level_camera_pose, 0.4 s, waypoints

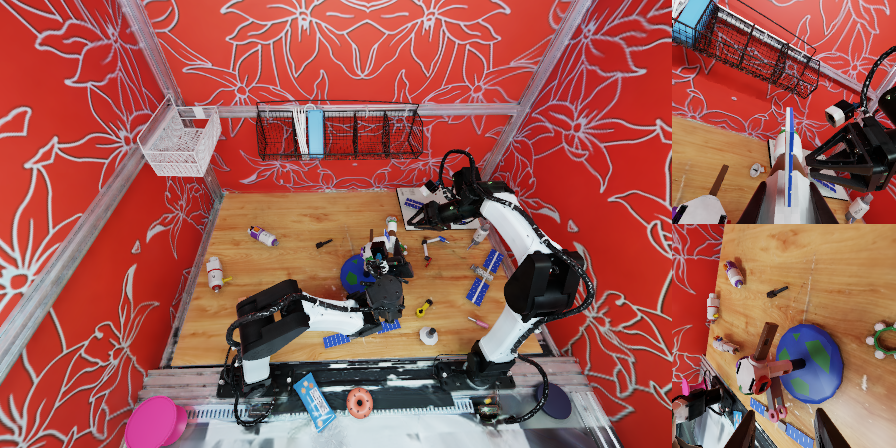R 244 634 530, -73 66 18, 68 68 28, 41. L 153 594 427, 14 -9 99, 89 -42 -16, 28. Camera 863, 0 77 64, 100 -1 0
R561658382427566518568568528041 L538649357514491599589458484028

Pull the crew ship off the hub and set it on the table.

R556647373416555500554583514040 L538649357513490599589457484000
